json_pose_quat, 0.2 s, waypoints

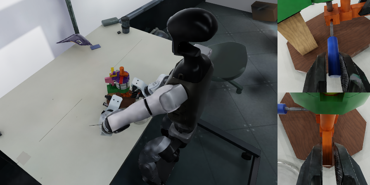R 251 1 50, 74 18 -64, 24 -97 0, 10. L 282 87 54, 31 -83 -47, -95 -22 -23, 12. Camera -109 506 825, 34 -54 -77, -84 -53 0
{"right": {"position": [0.251, 0.001, 0.050], "rotation": [0.051, -0.900, -0.107, -0.420], "gripper": 0.010}, "left": {"position": [0.282, 0.087, 0.054], "rotation": [0.237, 0.635, -0.576, 0.457], "gripper": 0.012}}

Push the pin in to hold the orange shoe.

{"right": {"position": [0.252, 0.002, 0.053], "rotation": [0.051, -0.898, -0.104, -0.424], "gripper": 0.000}, "left": {"rotation": [0.237, 0.635, -0.577, 0.457], "gripper": 0.000}}
